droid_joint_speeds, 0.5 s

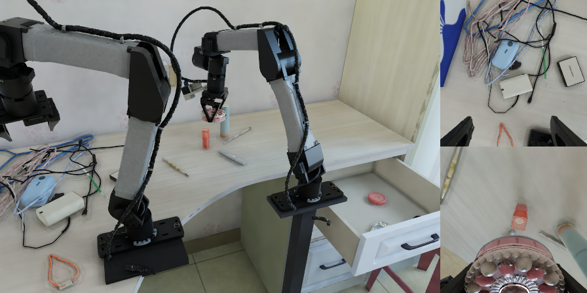R joints 21 117 107 -80 -7 -36, 357 -73 134, -5 11 -99, 83 -54 -11, 80. L joints 69 72 83 -84 24 52, 147 426 263, 47 11 -87, 24 -97 1, 81. Camera -614 244 605, 82 -29 -50, -33 -94 0

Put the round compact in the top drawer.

[-0.44, -0.88, -1.28, 0.39, 0.12, 0.74, 0.28, 0.00, 0.00, 0.00, 0.00, 0.00, 0.00, 0.12]
